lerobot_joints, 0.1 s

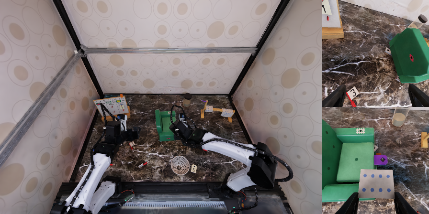R joints 53 87 63 -32 35 39, 300 -64 154, 72 3 -69, 5 -100 1, 51. L joints -9 52 36 -23 11 -16, 287 228 175, 74 -31 -60, -12 -93 34, 95. Camera -123 63 884, 64 -1 -77, -1 -100 1
{"right_j1.pos": 52.6, "right_j2.pos": 87.3, "right_j3.pos": 63.0, "right_j4.pos": -31.8, "right_j5.pos": 34.5, "right_j6.pos": 39.1, "right_grip.pos": 54, "left_j1.pos": -9.0, "left_j2.pos": 51.6, "left_j3.pos": 36.5, "left_j4.pos": -22.9, "left_j5.pos": 11.2, "left_j6.pos": -16.1, "left_grip.pos": 100}

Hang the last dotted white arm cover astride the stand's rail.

{"right_j1.pos": 41.5, "right_j2.pos": 80.4, "right_j3.pos": 59.0, "right_j4.pos": -31.0, "right_j5.pos": 26.6, "right_j6.pos": 29.3, "right_grip.pos": 48, "left_j1.pos": -9.0, "left_j2.pos": 51.6, "left_j3.pos": 36.5, "left_j4.pos": -22.9, "left_j5.pos": 11.2, "left_j6.pos": -16.1, "left_grip.pos": 100}
